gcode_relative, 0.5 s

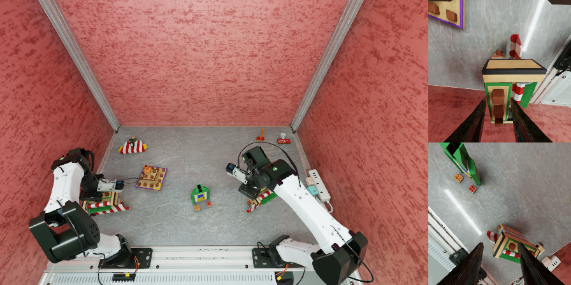R 222 -176 194, 29 18 -94, 84 -51 16, 56. L 211 433 130, -1 9 -100, -99 -16 0, 41. Camera -122 -36 893, 63 -1 -77, -1 -100 1

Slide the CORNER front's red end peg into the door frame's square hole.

T1 G91 G1 X0.0 Y0.0 Z0.0 A0.0 B0.0 C0.0 S56.1
T2 G91 G1 X0.0 Y-0.3 Z14.5 A0.0 B-0.1 C0.0 S17.4
